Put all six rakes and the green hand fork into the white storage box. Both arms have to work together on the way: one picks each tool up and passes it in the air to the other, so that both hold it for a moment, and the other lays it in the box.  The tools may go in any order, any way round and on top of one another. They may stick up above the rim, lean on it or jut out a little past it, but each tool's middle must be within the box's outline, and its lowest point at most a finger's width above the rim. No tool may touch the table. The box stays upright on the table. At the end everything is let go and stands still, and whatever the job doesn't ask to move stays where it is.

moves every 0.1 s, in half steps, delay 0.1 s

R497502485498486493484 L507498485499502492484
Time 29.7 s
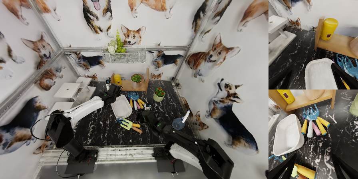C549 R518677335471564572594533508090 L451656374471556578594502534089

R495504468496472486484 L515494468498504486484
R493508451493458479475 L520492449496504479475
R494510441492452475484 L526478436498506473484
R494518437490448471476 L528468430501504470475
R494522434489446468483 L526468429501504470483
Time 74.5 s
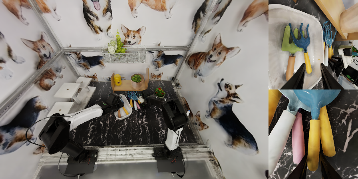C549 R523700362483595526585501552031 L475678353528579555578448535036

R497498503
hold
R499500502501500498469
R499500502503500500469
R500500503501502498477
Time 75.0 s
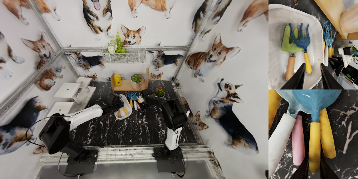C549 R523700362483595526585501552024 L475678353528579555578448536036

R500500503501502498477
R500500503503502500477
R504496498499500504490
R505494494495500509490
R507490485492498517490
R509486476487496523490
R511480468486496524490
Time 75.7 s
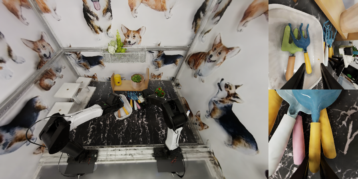C549 R523700362479595524585506552024 L475678353528579555578448536036

R514476460486494524490
R514468450488494521490
R515462446491494518490
R514448437491494521490 L500490490503502490500
R517438434490494522490 L499480479507504482500
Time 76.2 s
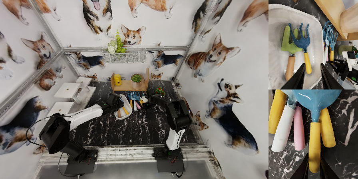C549 R527697357468593517584519550024 L475678353528579555577448536036

R500424436486496530490 L500474472508506478505
R478416438484498536490 L498466468510506475505
R461414440483498537490 L502460476511506473500
R444418442482498539490 L500464477511504473500
R433418443482500539490 L500468477508504473500
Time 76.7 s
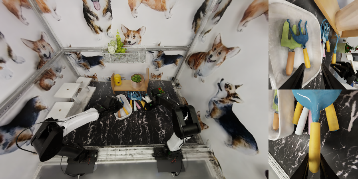C549 R527685348455589510581536547024 L475675349536574557573439532040

R423420443483502540490 L500470477508504473500
R435434453487502533490 L501472483508504478500
R434436452487504533490 L501472483509504479500
R432442448485504534490 L502470481509506479500
R422440440483504537490 L500470474509506476500
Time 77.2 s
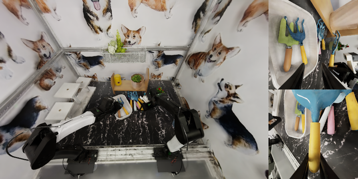C549 R516676342441580504574553541024 L475672346544568559567431529040

R436450449487502533490 L499474479508504481500
R435452453485504534490 L499470479509504479500
R429452454483506537490 L500470477509506476500
R429454451484504539490 L500470474509506476500
R425448450482504545490 L501464470510506472500
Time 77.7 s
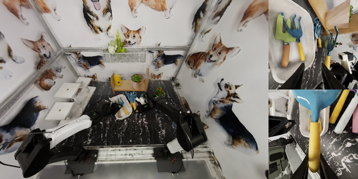C549 R504670333429570499566568532024 L474668342551561560560424526040

R429446458482506547490 L504462470511506470500
R444450468486504543490 L504466473511506473500
R449450474487504546490 L504468475511506473500
R453450478489504545490 L508468478511506473500
R458452476491502544490 L505470478512506476500
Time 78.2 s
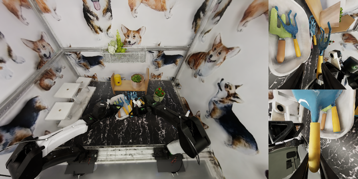C549 R494667327416554496552583519024 L475664338559552562551417522040

R461450479491500544490 L506470479512508476500
R466446485493500543490 L508470481512508476500
R470448486496500540490 L507474482512508476500
R473450486498498537490 L505476484510506478500
R476452486498498537490 L506476487512506476500
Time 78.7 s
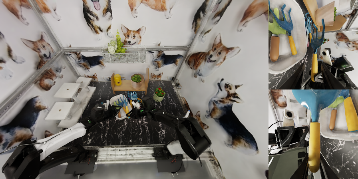C549 R489665324407537495536593507024 L476662335565544562542411518040

R477454484496498540490 L509474489513506474500
R477460484495500542490 L509474489513508474500
R483466486497498533490 L508476491512506479500
R489462491504496524490 L505482494510506485500
R494456495511496519490 L502488494506504489500
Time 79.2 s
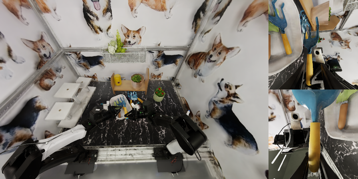C549 R486664323402521496521598497024 L477660335570534563533407514040

R496466492512496514490 L501494493505504494500
R498474490510496510490 L499498492504504495500
R499482489509496508490 L499500492
R500488490506496505490 L499496494
R499490492506496502490 L500494497
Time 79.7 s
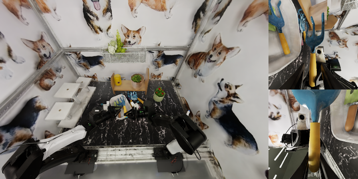C549 R485660323401515496515599500024 L478660334572531562530406512040

R501492496 L498492499
R500492497 L498496499
R501494498
hold
hold
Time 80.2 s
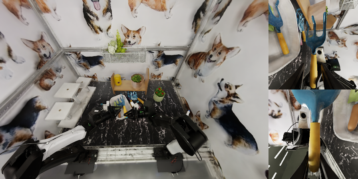C549 R485658322401514495514599502024 L478659334573530562529405511040

R500504500
hold
hold
hold
hold
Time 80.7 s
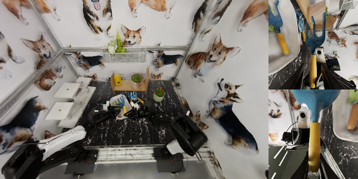C549 R485659322401515495514599503024 L477659334573530562529405511040

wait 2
L513504506500502500500
L528508513500504497500
L547514518500506497500
L562514522501508496500
L557494522505506494500
R498496499 L548478520509504492500
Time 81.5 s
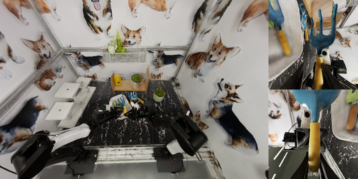C549 R485660323401516497516599501024 L482665335573533560531406513040

R495492491503494505490 L541476510508504493500
R497492495503496505490 L531482509504502495500
R502496504 L520484513
R503502505 L517488514
R503506505 L514492511501500498460
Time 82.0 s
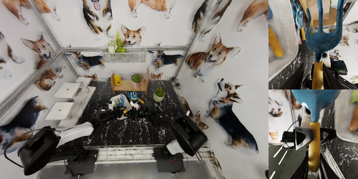C549 R484658322401513494513599505024 L486663336575530559529405510040

R502508504494502498490 L512492510501500498460
R502506504 L507508508497498503480
R502506504 L508508506496498502481
R500506503 L505508507496498502481
R500504503 L503506505
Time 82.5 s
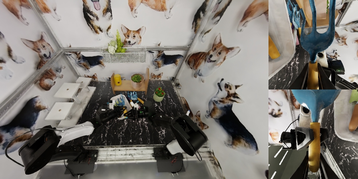C549 R485658322401513494513599503024 L488661337576527559528404509020

L502506504
L500504503
R497502500501502498519 L502504501
R498502499501500498519
R498502499501500498517
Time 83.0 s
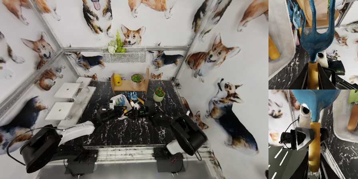C549 R485659322401513495513599503033 L488662337575529559529405510020

L500490500
L500484500505502497490
L500484500505504497490
R516500505510498488500 L488482496500502513490
R531498509520494475500 L476480491496500527490
